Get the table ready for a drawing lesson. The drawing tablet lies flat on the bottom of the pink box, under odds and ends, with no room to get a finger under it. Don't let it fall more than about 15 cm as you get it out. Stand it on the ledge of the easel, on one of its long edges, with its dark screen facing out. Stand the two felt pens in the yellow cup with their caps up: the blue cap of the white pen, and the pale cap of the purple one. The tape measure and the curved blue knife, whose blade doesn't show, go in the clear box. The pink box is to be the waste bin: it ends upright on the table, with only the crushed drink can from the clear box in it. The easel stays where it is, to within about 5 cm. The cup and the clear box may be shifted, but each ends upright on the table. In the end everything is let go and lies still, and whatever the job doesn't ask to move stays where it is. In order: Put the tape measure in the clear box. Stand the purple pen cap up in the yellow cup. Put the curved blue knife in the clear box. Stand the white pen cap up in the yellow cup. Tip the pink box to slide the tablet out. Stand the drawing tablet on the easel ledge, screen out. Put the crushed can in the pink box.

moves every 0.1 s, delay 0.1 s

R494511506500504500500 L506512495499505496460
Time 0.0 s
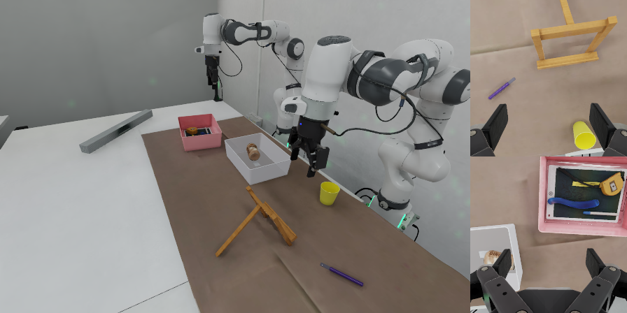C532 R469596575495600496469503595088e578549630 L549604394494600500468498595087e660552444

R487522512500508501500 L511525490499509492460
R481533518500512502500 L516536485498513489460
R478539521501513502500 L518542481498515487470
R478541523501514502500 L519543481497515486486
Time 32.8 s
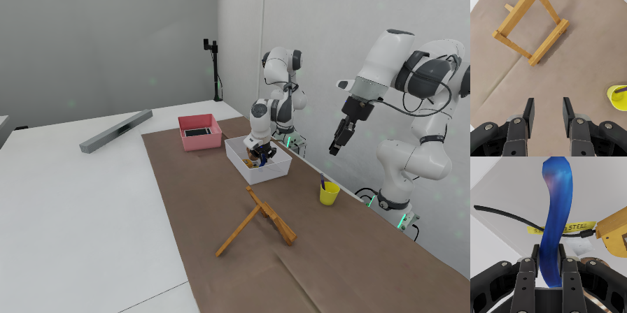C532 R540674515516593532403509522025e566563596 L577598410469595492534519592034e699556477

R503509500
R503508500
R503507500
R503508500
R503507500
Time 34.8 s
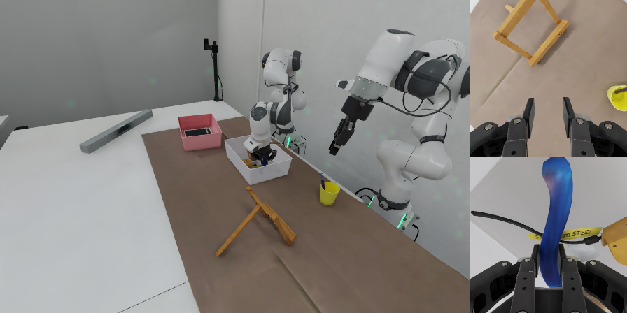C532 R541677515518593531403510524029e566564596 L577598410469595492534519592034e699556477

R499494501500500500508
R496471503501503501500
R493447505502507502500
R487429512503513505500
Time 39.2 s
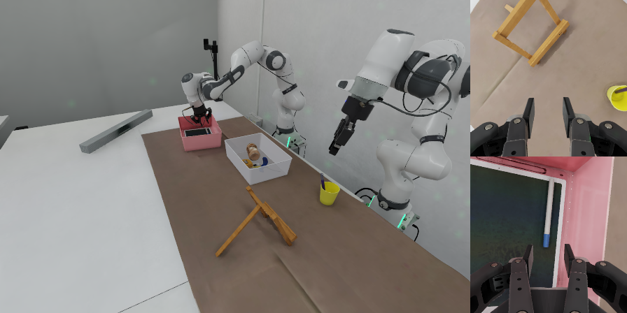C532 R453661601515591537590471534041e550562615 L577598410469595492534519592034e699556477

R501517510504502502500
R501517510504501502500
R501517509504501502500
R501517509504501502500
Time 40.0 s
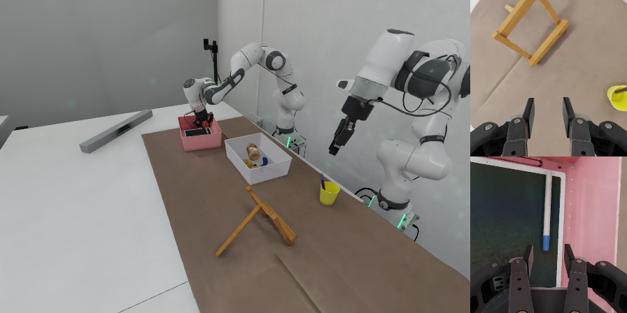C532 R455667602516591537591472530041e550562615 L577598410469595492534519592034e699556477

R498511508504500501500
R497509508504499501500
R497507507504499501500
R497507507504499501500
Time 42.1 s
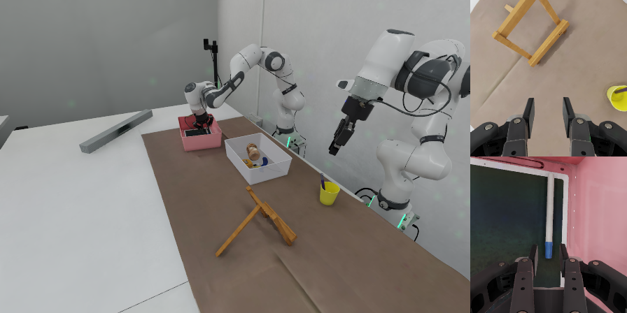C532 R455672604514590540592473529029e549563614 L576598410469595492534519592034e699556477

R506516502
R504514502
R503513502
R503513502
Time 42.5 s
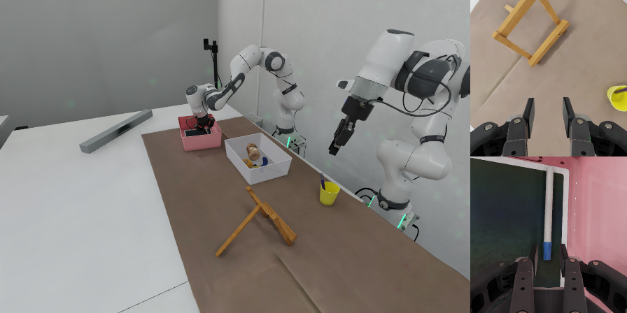C532 R456676605514590540592473529029e549563614 L576598410469595492534519592034e699556477

R503514502
R502512502
R501510502
R500507501
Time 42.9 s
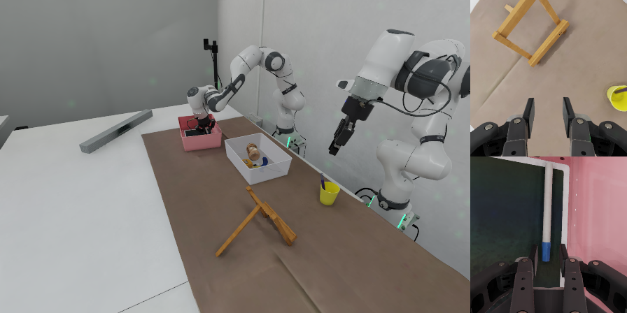C532 R457678605514591540592473529029e549563614 L576598410469595492534519592034e699556477

R499506501
R499505501
R499505501
R499505501
R499505501
R499503501
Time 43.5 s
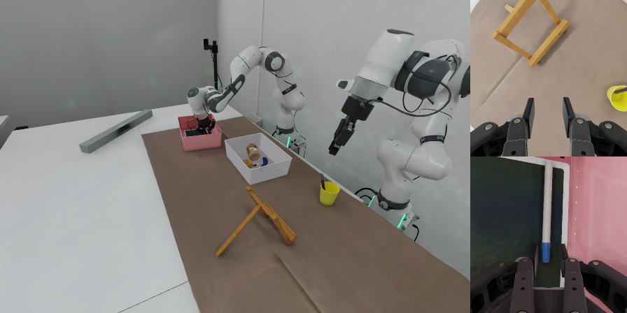C532 R458679605514590540592473529029e549563614 L576598410469595492534519592034e699556477

R499503501
R499503501
R499503501
R499503501
R499503501
R499503501
R499503500
R499503500
R499503500
R499502500500500500471
R499502500500500500471
R499502500500500500473
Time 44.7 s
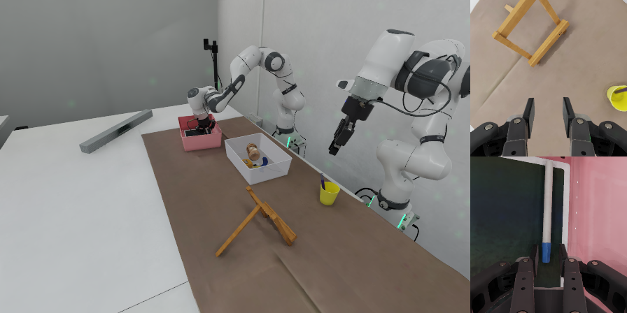C532 R457679605514590540592473529020e548563614 L576598410469595492534519592034e699556477

R500500500500501499489
R500499500500501499491
R500499500500500499491
R500499500500500499491
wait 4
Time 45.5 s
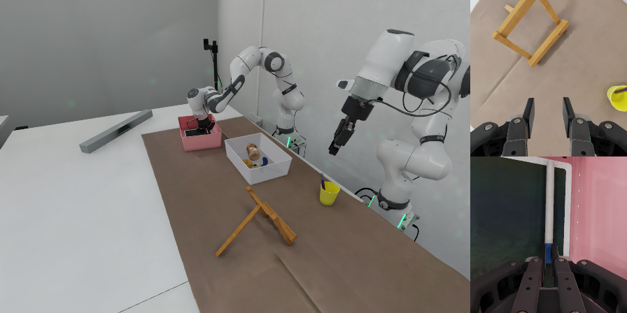C532 R457679605514590540592473529010e548564614 L576598410469595492534519592034e699556477

hold
hold
hold
hold
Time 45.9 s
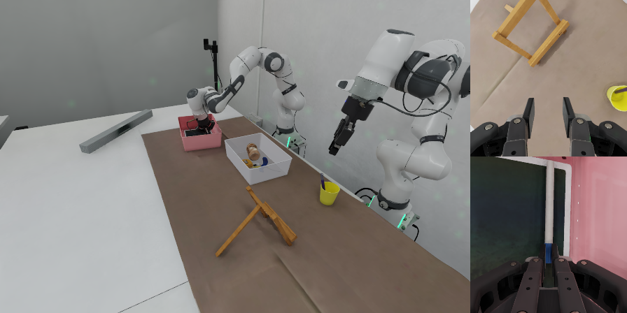C532 R457679605515590541592472529010e548564614 L576598410469595492534519592034e699556477

R496476496
R490452493497500499491
R491431484495499498491
R494417476492498498491
R510419464489497497491
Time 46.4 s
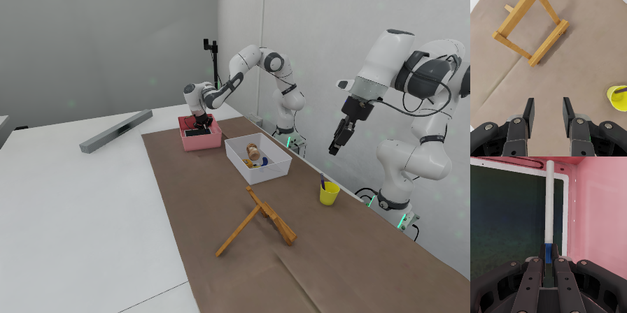C532 R454670604516590540591471528010e548564614 L576598410469595492534519592034e699556477

R524424456487497496491
R535442455487497496491
R539457457489497496491
R540468461490497497491
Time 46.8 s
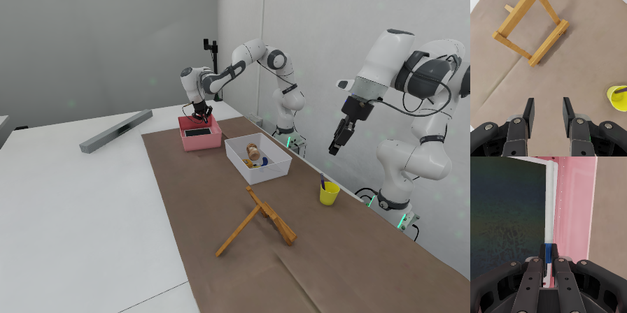C532 R458652593519593531590470532010e552561616 L576598410469595492534519592034e699556477

R542476463490497497491
R544480464490497497491
R547482466490497497491
R550482467490497497491
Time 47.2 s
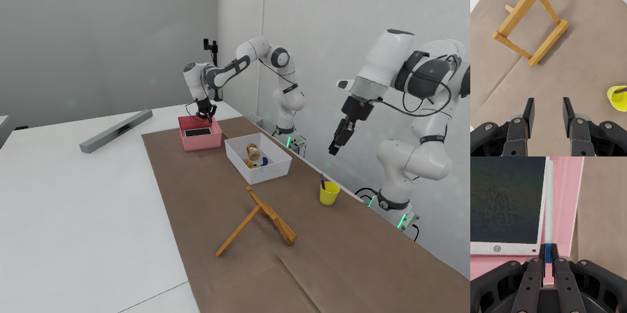C532 R466647581522595523588470537010e556559616 L576598410469595492534519592034e699556477

R552482468490498497491
R552481468491498497491
R552482469491498498491
R552482468491499498491
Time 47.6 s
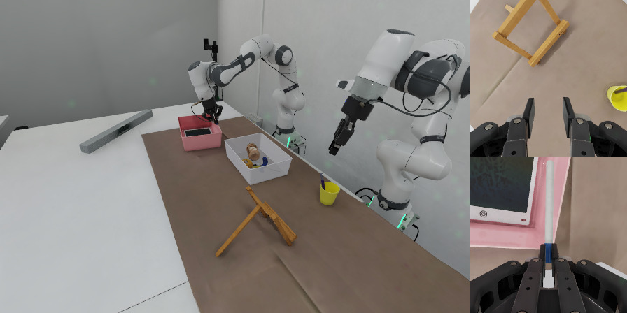C532 R476645570526595516585470542010e560557617 L576598410469595492534519592034e699556477

R552483469491499498491
R552483469491500498491
R551484469491500498491
R550484469491501499491
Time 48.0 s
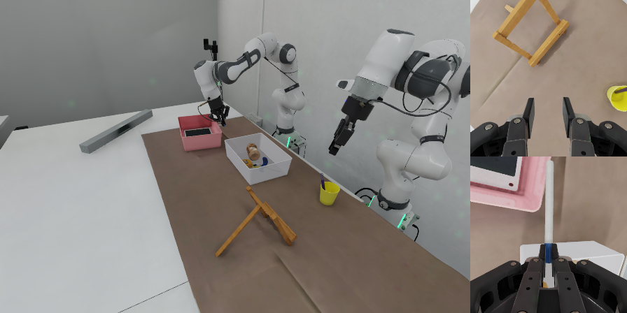C532 R487642559530595510583469547010e564555618 L576598410469595492534519592034e699556477

R549485469490501499491
R549485469490501499491
R548485469490501499491
R548485469490501499491
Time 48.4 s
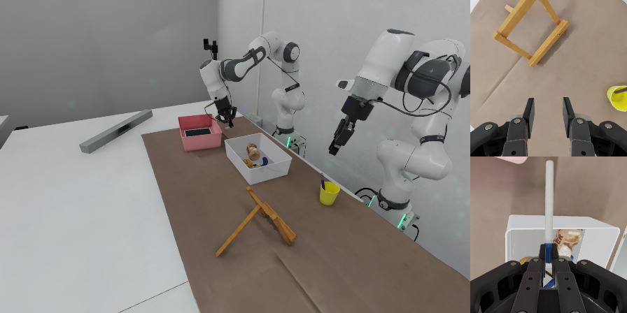C532 R498640549534594502581470550010e568553619 L576598410469595492534519592034e699556477

R548486469490501499491
R548486470491501499491
R547486470491501499491
R547486470491501499491
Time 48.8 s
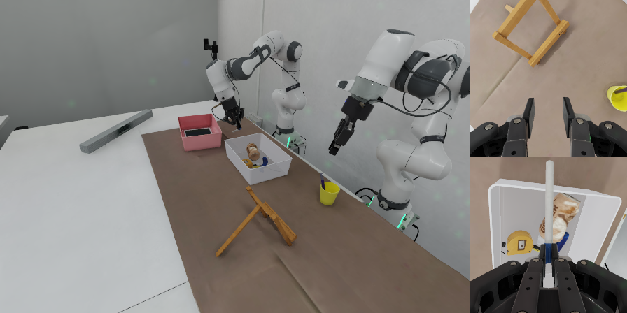C532 R508638538537593495579471554010e571552619 L576598410469595492534519592034e699556477

R547486471491501499491
R547485471490501499491
R547485471490501499491
R547485472491501499491
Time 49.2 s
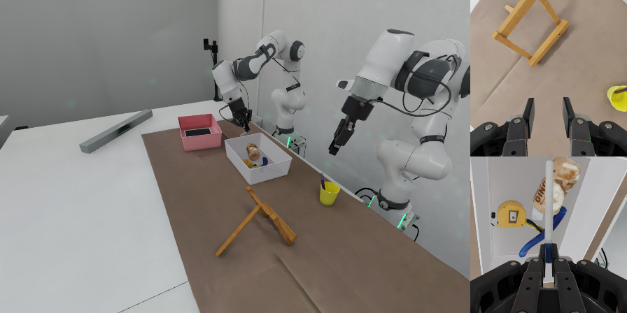C532 R519636527541591488577473558010e574552619 L576598410469595492534519592034e699556477

R547485473491501499491
R547486472491501499491
R546486473491501499491
R545486473491502499491
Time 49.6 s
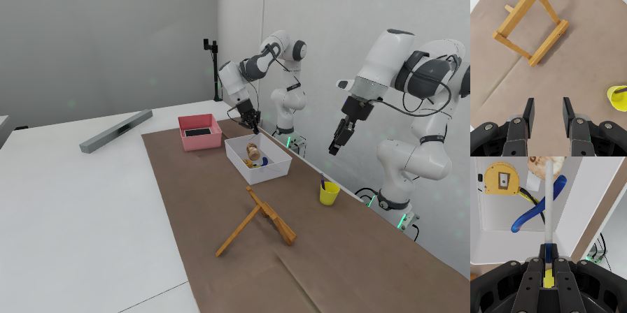C532 R530634516544588482575475561010e576551619 L576598410469595492534519592034e699556477

R545485473491502498491
R545485474491502498491
R545485474491501498491
R545486474491501498491
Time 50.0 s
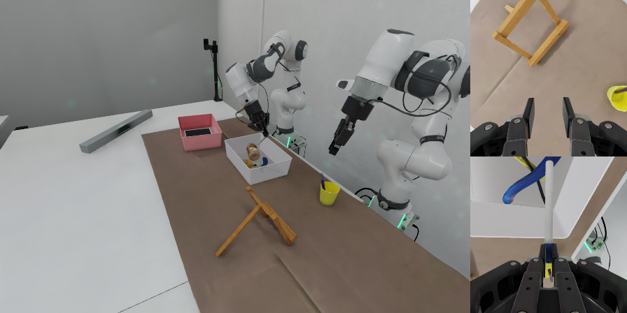C532 R541632506547585476573477564010e577551618 L576598410469595492534519592034e699556477

R544486474491501499491
R544486474491501499491
R544487473491501498491
R543487473491501498491
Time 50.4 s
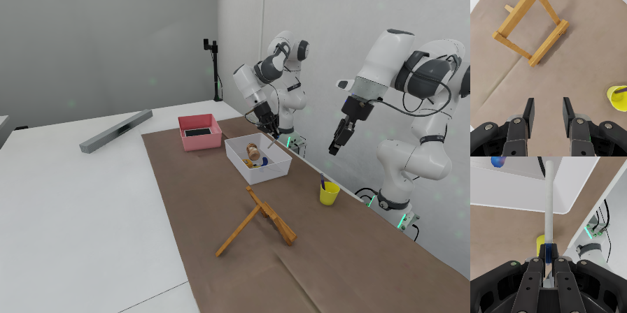C532 R552629495550581469572480566010e579551617 L576598410469595492534519592034e699556477

R542488473491501498491
R541489471491500498491
R541490471491500497491
R540491469491499497491
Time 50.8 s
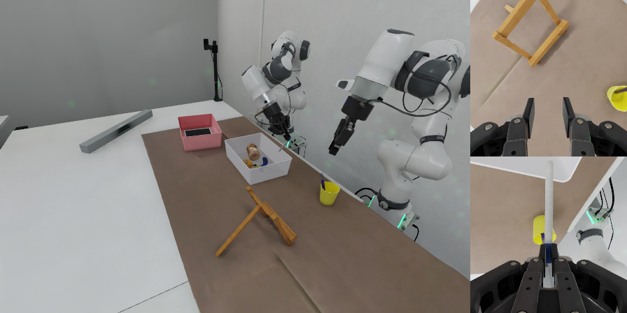C532 R563626486553577463571483568010e580551615 L576598410469595492534519592034e699556477

R539491468490499497491
R538490466490498498491
R538488464490498498491
R539487463489498498491
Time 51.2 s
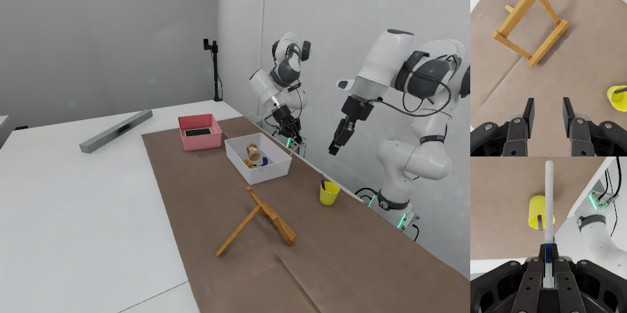C532 R575625476556571458570486570010e581552612 L576598410469595492534519592034e699556477

R539486462489498498491
R539487463489498497491
R539487463490498497491
R538487463490498497491
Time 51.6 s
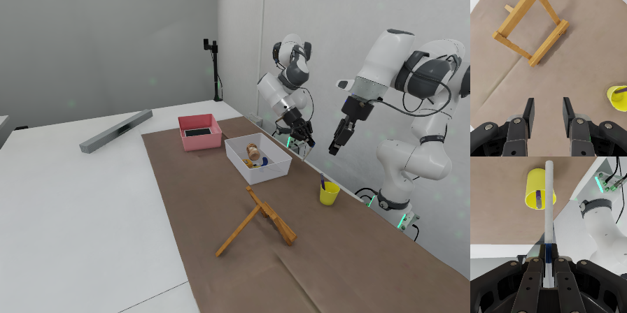C532 R584623467559566453569489572010e580554609 L576598410469595492534519592034e699556477

R539487462489498498491
R539488461489498498491
R540489461489498497491
R537500464489498497491
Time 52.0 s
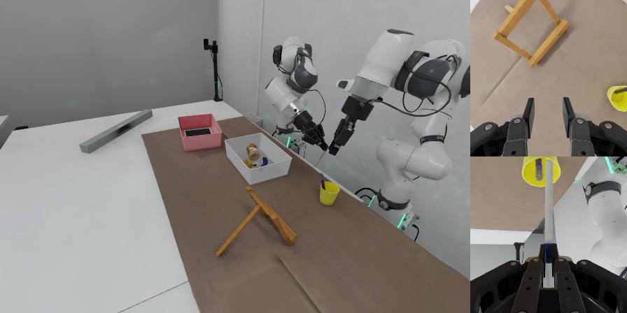C532 R594622456562560449568492573010e580556603 L576598410469595492534519592034e699556477

R534511467489498497491
R530518471490498498491
R522513479493499499491
R516512486494499500491
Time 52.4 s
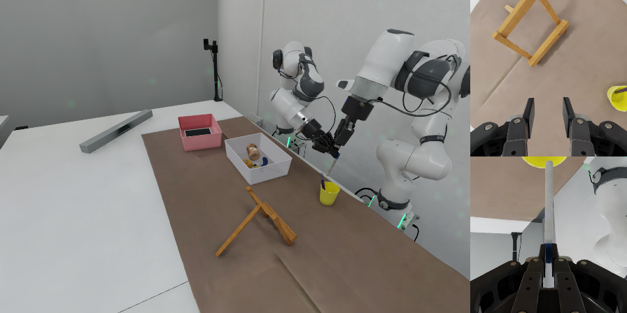C532 R602627448565554446566496575010e578560596 L576598410469595492534519592034e699556477

R512509491495500500491
R510509495495500501491
R509508497496500501491
R510507498496500501491
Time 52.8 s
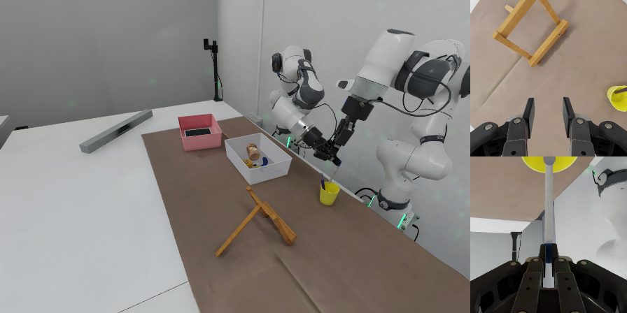C532 R604633445566552445566496575010e577563592 L576598410469595492534519592034e699556477

R510506499496500501491
R510505500496500501491
R510505501497500502491
R509505501497500502491
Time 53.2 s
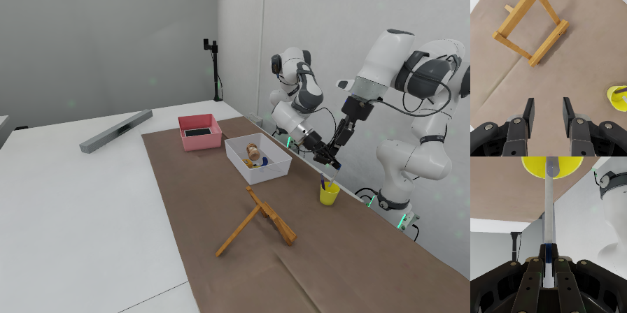C532 R604636444566551445566497575010e576564590 L576598410469595492534519592034e699556477

R509504502497500502491
R509501502497500502491
R509499503497500502491
R509496503497500502491
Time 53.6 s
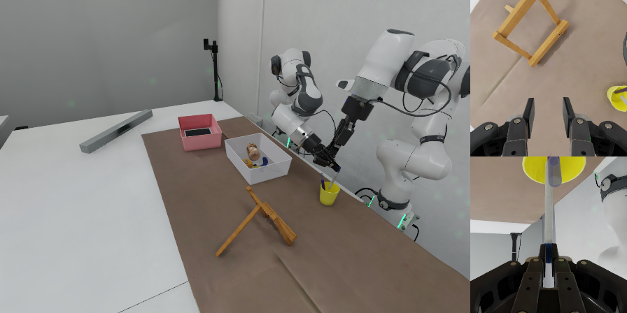C532 R604639444566550445565497576010e576565589 L576598410469595492534519592034e699556477

R509495503498500502491
R509495503
R509495503
R508496503
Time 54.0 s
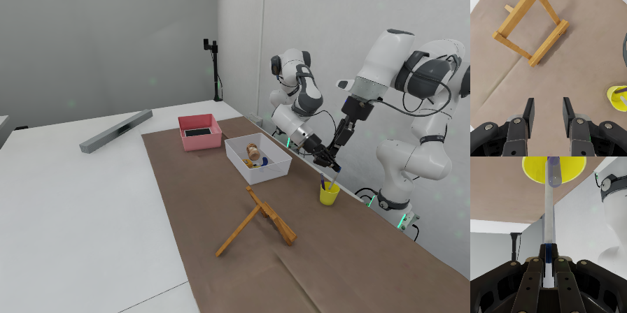C532 R605638444566550444565498576010e576565589 L576598410469595492534519592034e699556477

R505496504
R502497505
R500497506
R498498506
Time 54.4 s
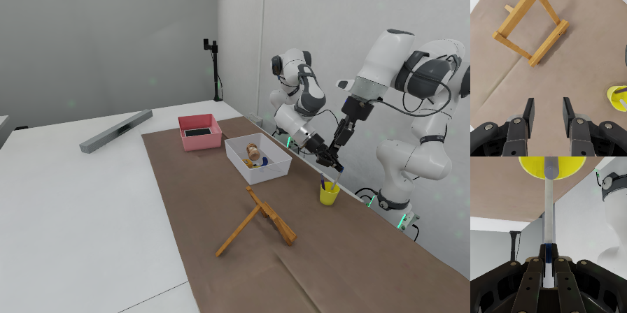C532 R607638443566550444565499576010e577565589 L576598410469595492534519592034e699556477

R498499505
R498500504
R497500502
R498501500
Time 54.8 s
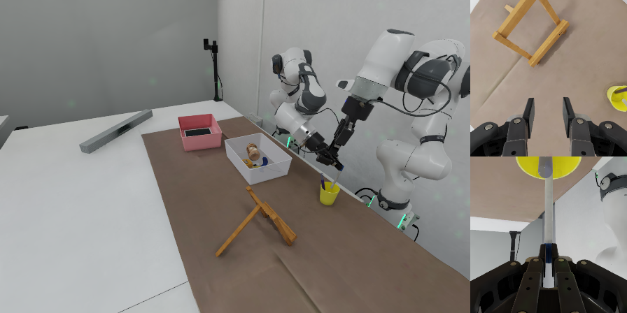C532 R607637445565550444565500576010e577563591 L576598410469595492534519592034e699556477

hold
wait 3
R501509499
R501518499
R500526499
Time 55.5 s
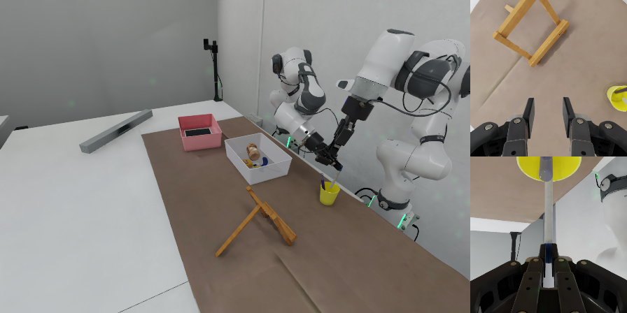C532 R606638445565551444566500575010e577563591 L576598410469595492534519592034e699556477

R500532497
R499535495
R499535493
R500526492
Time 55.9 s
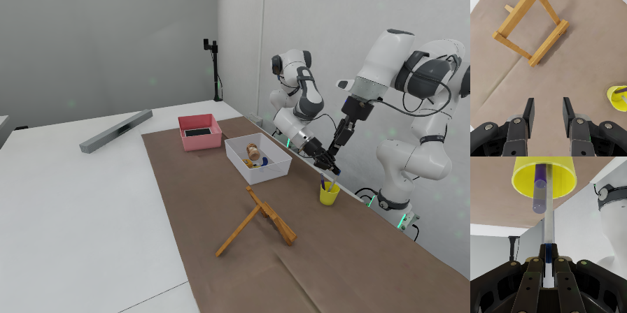C532 R606646447565551444565499576010e576565589 L576598410469595492534519592034e699556477

R501523492
R501520492
R501518492
R502516492
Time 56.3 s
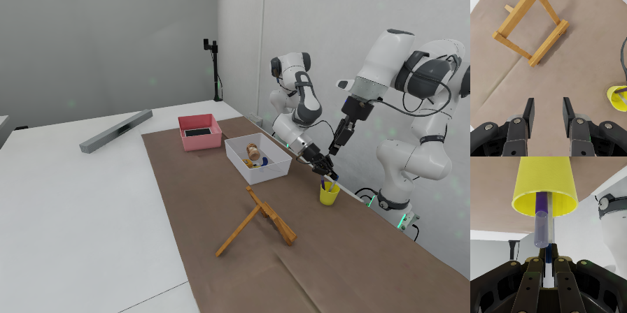C532 R606652447566551444565499576010e575567587 L576598410469595492534519592034e699556477

R502516492
R503515492
R503515492
R503515492
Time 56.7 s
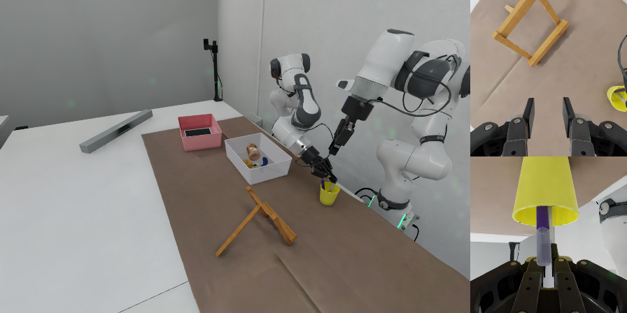C532 R606655447566551444565499576010e575568586 L576598410469595492534519592034e699556477

R503515492
R503515492
R503515492
R503515492
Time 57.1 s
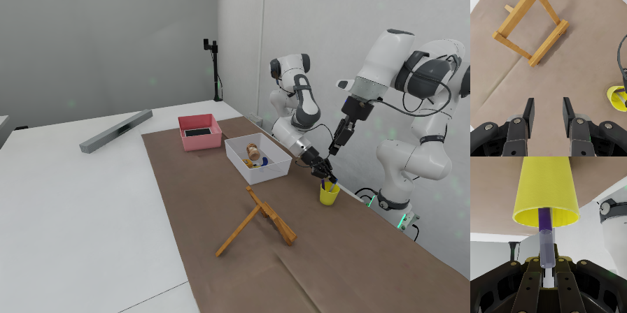C532 R606655447566550444565499576010e574568586 L576598410469595492534519592034e699556477

R503515492
R503514493
R503514493
R502514493
R502514493
R502514493
R502514493
R501514494
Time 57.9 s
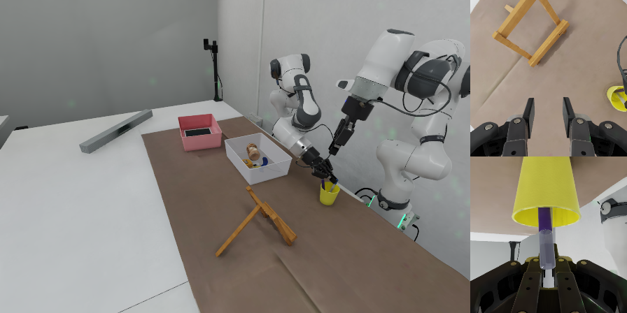C532 R606655446565550443565500576010e574568585 L576598410469595492534519592034e699556477

R501514495
R500514495
R500514495
R500514495
R500514495
R500514495
R500514495
R500514495
R500514496
R500506498500500500526
R500498501500500500526
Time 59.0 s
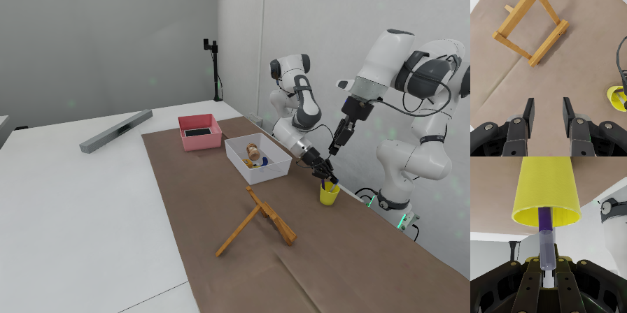C532 R606655446566550443565500576010e574568585 L576598410469595492534519592034e699556477

R499497502500500500526
R499494502500500500514
R484476514
R470460526500501500500
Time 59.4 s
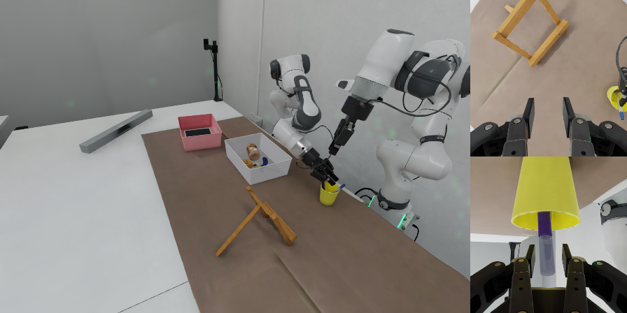C532 R606657446565550443566500575036e574568586 L576598410469595492534519592034e699556477

R458445538500501501500
R454435550501501501500
R468448545
R471454547504501501500
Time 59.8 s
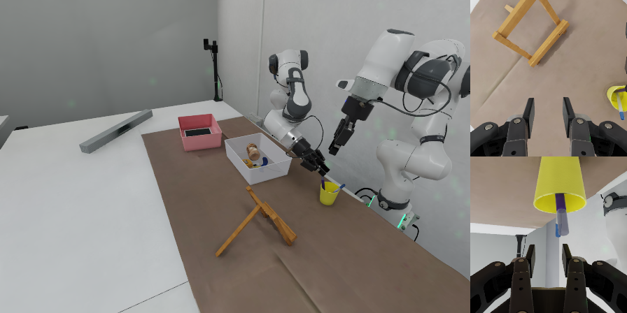C532 R594645451564548440567502574036e574563593 L576598410469595492534519592034e699556477

R473458548506501502500
R471462547506501502500
R468464546506501501500
R468469546505501501500
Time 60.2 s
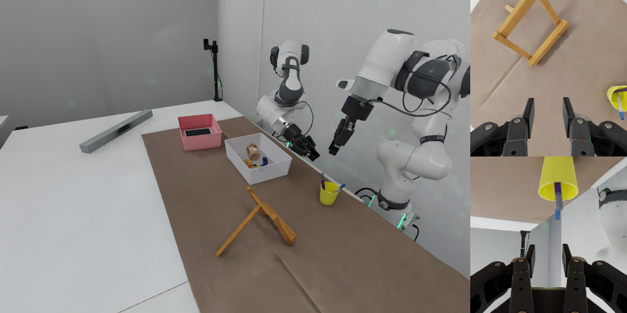C532 R585634460562549439569503573036e577556604 L576598410469595492534519592034e699556477

R468473546506502501500
R468478546506502502500
R468480546506503502500
R468483547506503502500
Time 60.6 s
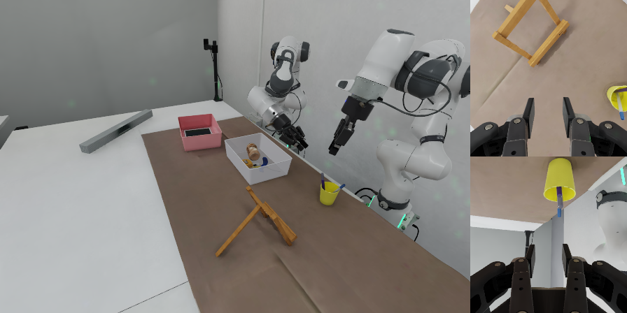C532 R573627469560551438570503571036e579553611 L576598410469595492534519592034e699556477

R468486547506503502500
R468490548506504502500
R468493547506504502500
R468497547506504502500
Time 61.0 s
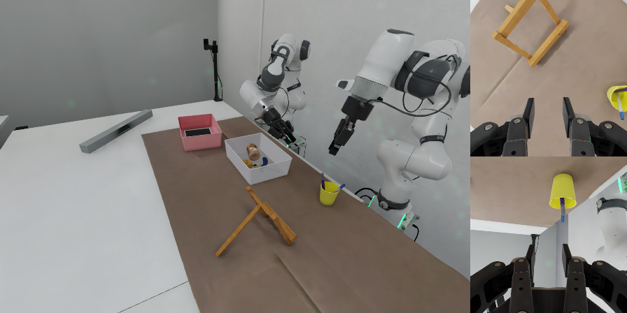C532 R562625478557553437573503568036e581551617 L576598410469595492534519592034e699556477

R469499547506504502500
R469501546506504502500
R469502546505504502500
R469503546505504503500
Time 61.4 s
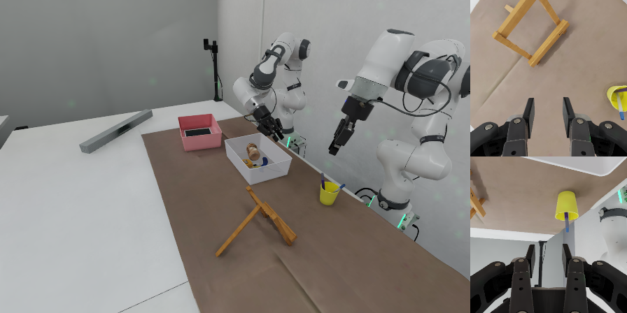C532 R550628487552556436577502564036e582550621 L576598410469595492534519592034e699556477

R470503546504504503500
R471502546504503503500
R472502547504503503500
R473502547504503503500
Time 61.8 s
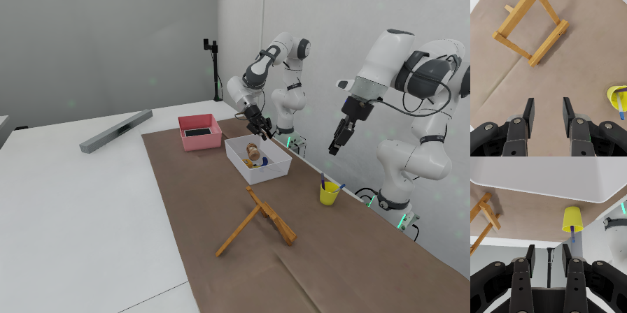C532 R539631497547559434580503560036e582550623 L576598410469595492534519592034e699556477

R473501548504503503500
R474501548504503503500
R475501548504503503500
R476501549504503502500
